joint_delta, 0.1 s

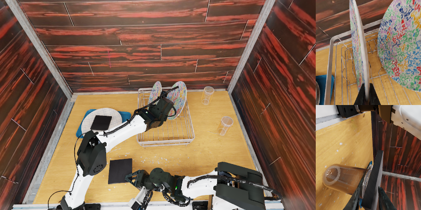R joints 73 84 22 43 -2 -91, 110 69 127, 24 92 -32, 8 31 95, 29. L joints -49 128 114 -30 -37 -14, 459 -68 185, 83 -4 -56, -20 -95 -24, 6. Camera -110 -69 898, 64 0 -77, -2 -100 -2

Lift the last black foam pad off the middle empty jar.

R500479514456499502495 L508464474550508496494
